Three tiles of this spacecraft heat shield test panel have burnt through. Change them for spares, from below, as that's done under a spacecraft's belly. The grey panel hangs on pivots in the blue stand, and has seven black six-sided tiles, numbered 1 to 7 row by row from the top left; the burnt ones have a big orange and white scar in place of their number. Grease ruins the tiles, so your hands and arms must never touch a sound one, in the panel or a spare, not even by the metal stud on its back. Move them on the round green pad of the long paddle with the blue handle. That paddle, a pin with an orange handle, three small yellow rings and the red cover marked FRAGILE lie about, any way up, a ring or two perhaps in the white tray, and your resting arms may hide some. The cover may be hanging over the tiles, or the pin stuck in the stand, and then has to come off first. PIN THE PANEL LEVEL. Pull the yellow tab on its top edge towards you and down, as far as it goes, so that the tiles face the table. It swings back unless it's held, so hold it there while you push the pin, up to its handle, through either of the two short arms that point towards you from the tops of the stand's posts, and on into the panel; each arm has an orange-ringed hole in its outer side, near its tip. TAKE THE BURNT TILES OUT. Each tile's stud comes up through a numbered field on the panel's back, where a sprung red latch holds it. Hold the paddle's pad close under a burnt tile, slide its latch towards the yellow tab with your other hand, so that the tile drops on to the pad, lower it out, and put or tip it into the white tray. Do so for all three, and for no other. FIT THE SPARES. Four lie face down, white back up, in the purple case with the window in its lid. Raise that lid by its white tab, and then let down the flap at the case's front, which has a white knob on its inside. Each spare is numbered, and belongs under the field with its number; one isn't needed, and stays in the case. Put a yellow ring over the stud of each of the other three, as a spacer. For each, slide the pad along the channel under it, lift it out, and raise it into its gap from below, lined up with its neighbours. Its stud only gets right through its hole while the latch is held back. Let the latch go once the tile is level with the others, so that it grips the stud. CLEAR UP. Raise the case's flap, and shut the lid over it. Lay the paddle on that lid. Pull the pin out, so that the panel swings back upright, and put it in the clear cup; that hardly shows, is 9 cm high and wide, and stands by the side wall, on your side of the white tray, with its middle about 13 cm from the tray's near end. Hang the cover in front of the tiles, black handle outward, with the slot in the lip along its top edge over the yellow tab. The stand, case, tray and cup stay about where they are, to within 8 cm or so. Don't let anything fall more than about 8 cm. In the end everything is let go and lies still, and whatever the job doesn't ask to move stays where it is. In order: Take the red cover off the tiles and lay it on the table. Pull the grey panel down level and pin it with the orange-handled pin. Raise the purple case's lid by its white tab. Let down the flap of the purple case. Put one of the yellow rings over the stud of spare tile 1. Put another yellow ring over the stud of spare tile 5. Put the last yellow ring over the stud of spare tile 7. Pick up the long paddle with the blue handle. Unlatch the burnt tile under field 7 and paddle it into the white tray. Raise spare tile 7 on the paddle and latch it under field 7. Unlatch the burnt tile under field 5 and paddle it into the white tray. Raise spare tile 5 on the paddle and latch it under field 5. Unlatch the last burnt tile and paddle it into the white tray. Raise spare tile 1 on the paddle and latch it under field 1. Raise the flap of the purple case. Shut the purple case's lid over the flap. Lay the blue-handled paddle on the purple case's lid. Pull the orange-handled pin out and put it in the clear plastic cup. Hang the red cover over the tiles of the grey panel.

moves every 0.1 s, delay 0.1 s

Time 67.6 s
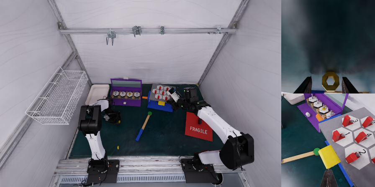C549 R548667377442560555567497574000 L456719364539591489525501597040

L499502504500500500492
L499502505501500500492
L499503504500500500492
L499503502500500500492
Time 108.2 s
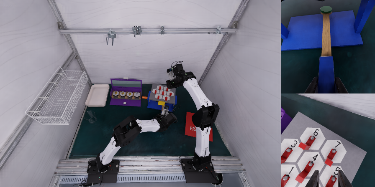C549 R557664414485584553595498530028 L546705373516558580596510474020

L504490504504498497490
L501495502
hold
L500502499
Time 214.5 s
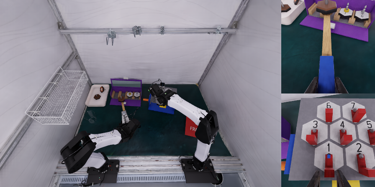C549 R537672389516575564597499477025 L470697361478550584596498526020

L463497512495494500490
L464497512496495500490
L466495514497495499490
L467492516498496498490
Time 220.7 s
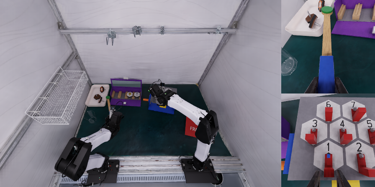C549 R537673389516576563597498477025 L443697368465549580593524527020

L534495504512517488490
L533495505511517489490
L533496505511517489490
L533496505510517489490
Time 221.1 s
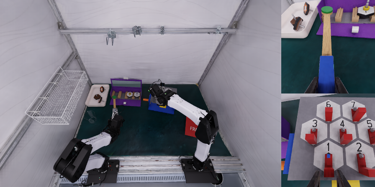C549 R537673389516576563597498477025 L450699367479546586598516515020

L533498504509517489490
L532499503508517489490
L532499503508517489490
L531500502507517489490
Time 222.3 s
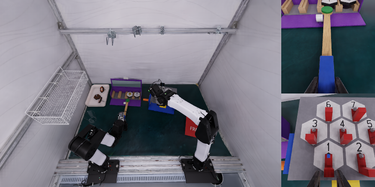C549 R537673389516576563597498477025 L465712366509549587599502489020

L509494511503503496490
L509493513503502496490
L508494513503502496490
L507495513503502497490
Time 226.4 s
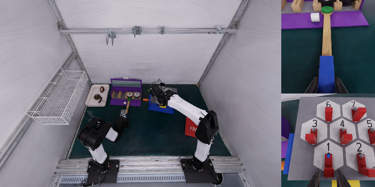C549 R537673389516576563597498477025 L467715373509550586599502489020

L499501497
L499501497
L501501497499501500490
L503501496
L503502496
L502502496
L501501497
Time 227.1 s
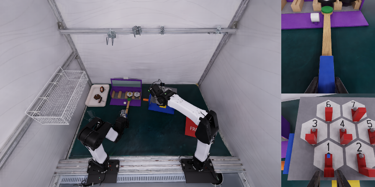C549 R537673389516576563597498477025 L468715373509550586599502488020

L500501497
L500501497
L500501497
L500501497
L501501498
L501500498
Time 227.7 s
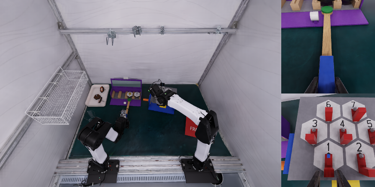C549 R537673389516576563597498477025 L468715372509551586599502488020

hold
hold
hold
hold
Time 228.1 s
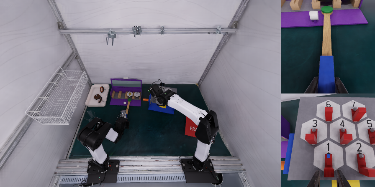C549 R537673389516576563597498477025 L468715372509551586599502488020

hold
L499500504
L499500507
L500500510501499499490
L502501513
L503501518
L503501521
L503501522501499499490
L504501523
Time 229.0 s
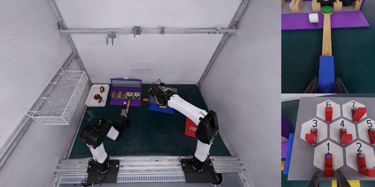C549 R537673389516576563597498477025 L468716375508550586599502489020

L505502524501499499490
L504503524
L503504522
L502504519501499499490
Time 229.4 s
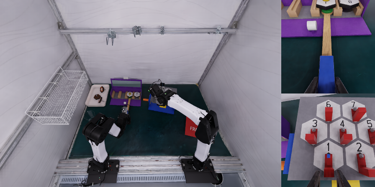C549 R537673389516576563597498477025 L470715381508549587600501490020

L502504514
L501504509
L501498508
L501493508503500499490
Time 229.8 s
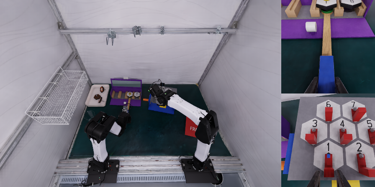C549 R537673389516576563597498477025 L470716384507549587600501491020

L501488508504500498490
L501483508505500497490
L501479508506500497490
L501477508506500497490
L500483506505500497490
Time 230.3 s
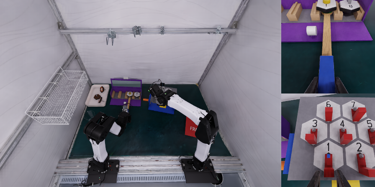C549 R537673389516576563597498477025 L470714384508547588600500491020

L500488506504500498490
L500492505503500498490
L500493505503500498490
L499493505503500498490
L500493505503500499490
L500493505503500499490
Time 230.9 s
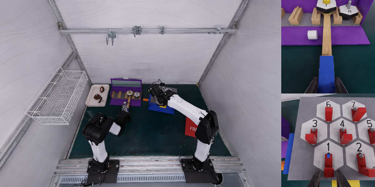C549 R537673389516576563597498477025 L470712384508546589600500491020

L501493504503501499490
L501493504503501499490
L501494504
L502495503
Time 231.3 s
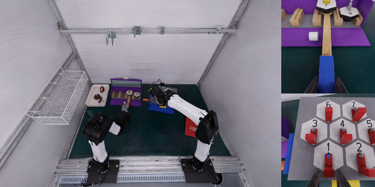C549 R537673389516576563597498477025 L470711385508545589600499491020

L502497502
L501498501
hold
hold
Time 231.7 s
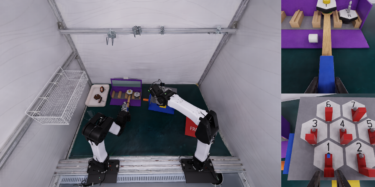C549 R537673389516576563597498477025 L470710385509544590600498491020

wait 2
R501501501 L499500494498499500490
R501502502499500499500 L498501488497498500490
R500502502 L497500476495497501490
R500502502 L494503464493496502490
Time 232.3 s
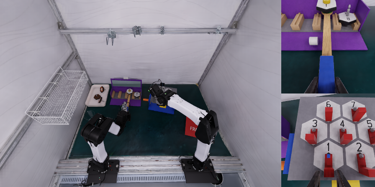C549 R537673389516576563597498477025 L470708385509542590600498491020

R500502502 L495506455491496503490
R500502502 L494508453491495503490
R500502502 L500512455492494502490
R500502502 L506517456493494503490
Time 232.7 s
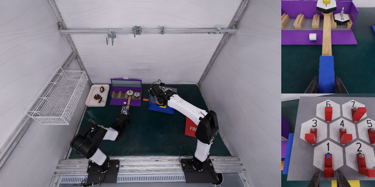C549 R537673389517576563597498477025 L472703374510542590600498490020

L513521458493494503490
L515522460494494504490
R499498500 L503518472495493504490
L502516474496493504490
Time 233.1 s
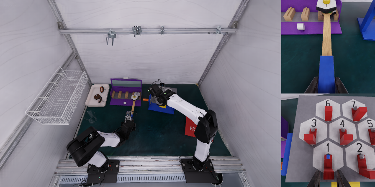C549 R537674389517576563597497477025 L483704362513545589599497487020

L504515473497493504490
L504514475497493504490
L509514474497495504490
L510514475498494505490
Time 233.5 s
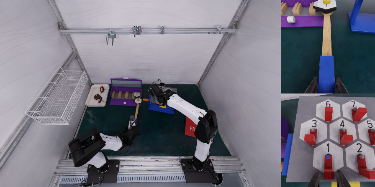C549 R537673389517576563597497477025 L489706354515546588599496485020

L511514476499494505490
L516515475499497506490
L515515476499496507490
L516514476500496507490
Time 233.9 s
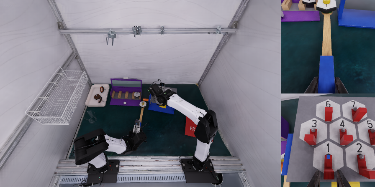C549 R537673389517576563597497477025 L499707346519546587598494482020

L520512478500497507490
L519512481500497508490
L516511484501497509490
R501500500500500500484 L516510487501498511490
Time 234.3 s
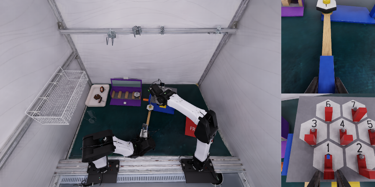C549 R537673389517576563597497477025 L512707339524547585597492477020

R501500500500500500484 L517510489500499514490
R500500500500500500492 L511508499499498517490
R499500500500500501495 L505507507499498519490
R500500500500500501495 L497507513498497521490
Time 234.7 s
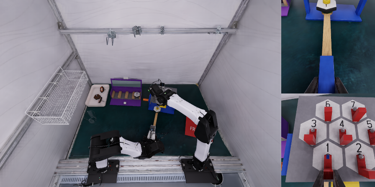C549 R537673389517576562597497477015 L524705336526548584596494474020

R500500500500500501495 L495509516497497523490
R499500500500500501504 L495507517497496522490
L495505514497497520490
L490509508498498518490
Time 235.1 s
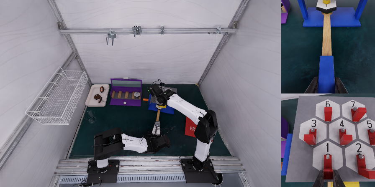C549 R537673389517576562597497477015 L530701341521551583597500476020

R498500497500499500500 L487508504499498515490
R497500495 L485507502499498512490
R497500494 L487504502500497509490
R498500494500498500500 L489500502501497507490
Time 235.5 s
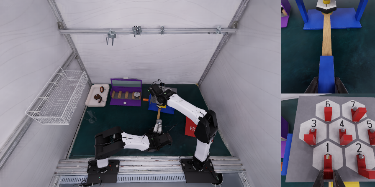C549 R537673389517576562597497477015 L530699343519552583597504476020

R498500493 L490498502501497506490
R497500491 L489496502501497505490
R497500489 L489494502502497504490
R497500487499497500500 L489492502502497503490
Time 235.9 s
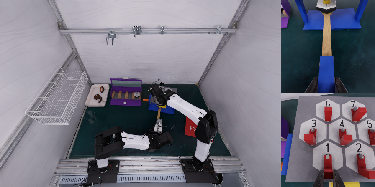C549 R537674389517576563597497477015 L531698343519552583597503476020

R496500486499497500500 L490491502502497503490
R496500487498497500500 L489494502502497504490
R497500488498497500500 L489497502501497505490
R497500488498497499500 L489499502501497505490
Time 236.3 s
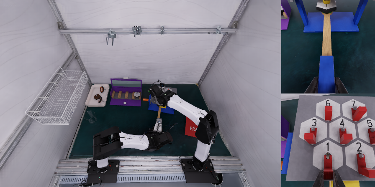C549 R537674389517575563597497477015 L531696343520551583597501476020

R497500488498497499500 L489500502501497506490
R497500488498497500500 L489500502501497506490
R497500490 L489500502501497505490
R498500492 L490499502501497505490
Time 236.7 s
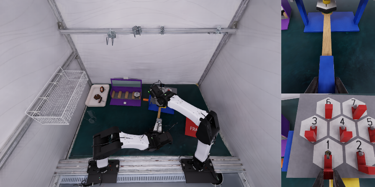C549 R537674387516576563598497478015 L531696343519552583597502476020

R499500495 L491499502502497504490
R500500497 L493498502502498503490
R500500498 L495498502502498501490
L498499501
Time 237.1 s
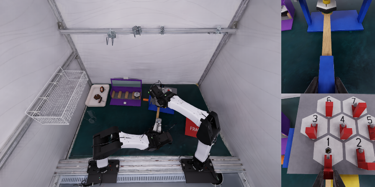C549 R537673386516576563598497479015 L529696343516552584597506477020

hold
hold
hold
hold
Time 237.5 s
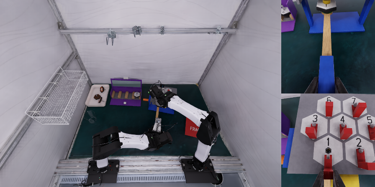C549 R537673386516576563598497479015 L528695344515551585598506479020

L500502499
L500502499
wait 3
L501498499
L501495499500500499490
L502491499500500497490
L502488499501501497490
L503483500501501496490
L503481500501501495490
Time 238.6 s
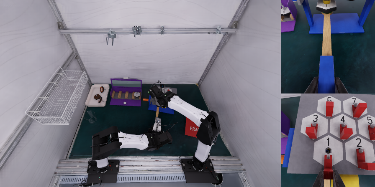C549 R537673386516576563598497479015 L528694344516550585598504479020

L503482500501501495490
L504483501501501495490
L504487501501501497490
L503490501
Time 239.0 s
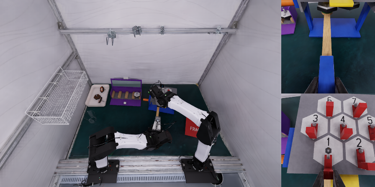C549 R537673386516576563598497479015 L528690344518549585598500479020

L503493501
L504493501
L503493501
L503493501
L503493501
L503494500
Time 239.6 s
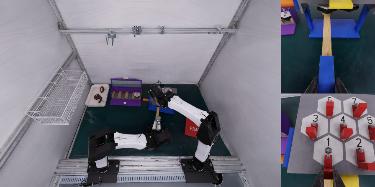C549 R537673386516576563598497480015 L529689344519549585598500479020

L503496500
L502498500
L502498500
L502499500
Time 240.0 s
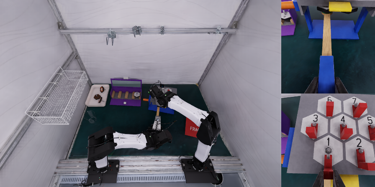C549 R537673386516576563598497480015 L529688344519548586598499479020

L502499500
L502499500
L502499500
L502499500
L502499500
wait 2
R501499503501502500500
R503498506
R503497509501503501500
R504496512502504501500
R504497512502504501500
R504497512502504500500
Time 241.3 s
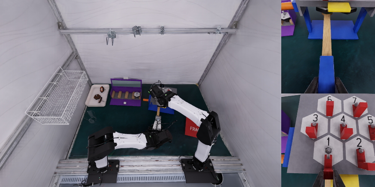C549 R537673386515577562598497480015 L529688344519548585598499478020

R504497512503504500514
R504497512503504500511
R504497513504504499506
R507496516505506499500
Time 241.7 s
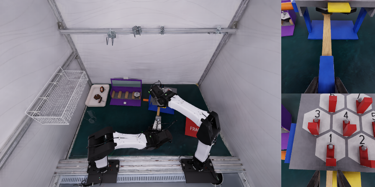C549 R536674385513579560598498482026 L529688344520548585598499478020

R507497516505506499500
R507500513504505498500
R507504510503504497500
R504502507503503498500
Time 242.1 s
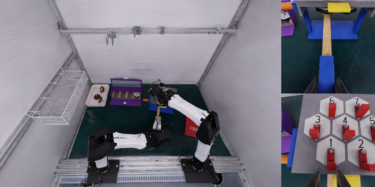C549 R536673387514578562598498480025 L529688344520548585598499478020

R502496505503502500500
R501491503503501502500
R500486502504501503500 L499504500500499501490
R500480502505501504500 L500509500499499502490
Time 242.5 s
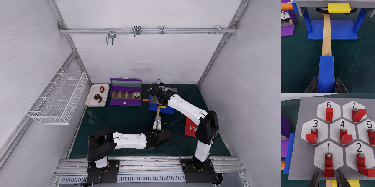C549 R537672388516576563598497478025 L529688344520548585598499478020

R499476501505500505500 L499514500499499503490
R498473499505500506500 L499517501499499505490
R499474497505500506500 L499520500499499506490
R499474496505500506500 L498522500498499507490
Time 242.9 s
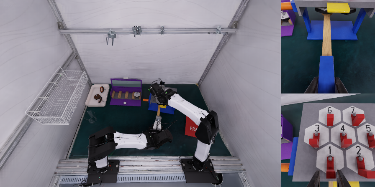C549 R536670390515574565598499478025 L530688344520548586598498478020

R500476495505499505500 L496522499498500508490
R500474495505499505500 L494523498497500508490
R500473495505499505500 L493526497497500509490
R500473495505499505500 L492529497496500511490
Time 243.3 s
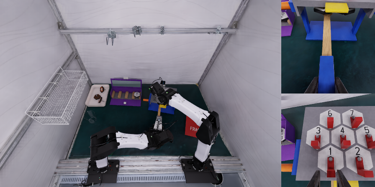C549 R536667390514573566597501478025 L531689344520547586598498479020

R500476495504499505500 L492528497496500511490
R501479495504499504500 L491525497496500510490
R501481495503499504500 L491522497497500509490
R501482496503499504500 L491520497497500509490
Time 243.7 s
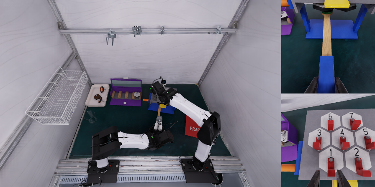C549 R536665390513573568597503478025 L532691345519548586598499479020

R501483496503499504500 L491520497497500509490
R500483495503499504500 L491521496497500509490
R500485496503499503500 L491519497497500509490
R499491497 L492515497497500507490
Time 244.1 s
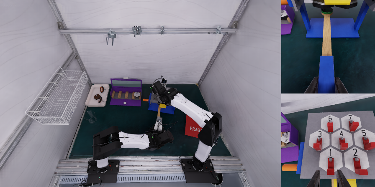C549 R537662389512571569597505478025 L531693345518549586598502479020

R498499499 L494509498498500505490
R498503500 L496505498
R497504500 L498503499
R497504500 L499502499
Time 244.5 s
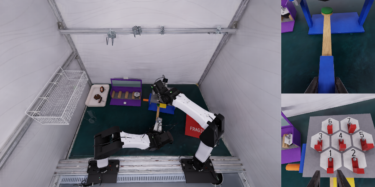C549 R537660389511570570597507478025 L529695344515551585598507479020

R498504500 L500502499
R498504500
R498504500
R498504500
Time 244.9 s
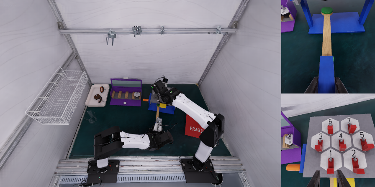C549 R537660389511570570597507478025 L529696344515551585598507479020

R499504500
R499504500
R499504500
R499504500 L500505501
R499504500 L500508502499501501490
R500503500 L498515501500500501490
R500503500 L496520500
R500503500 L492521492502500497490
R500502500 L489517485503499493490
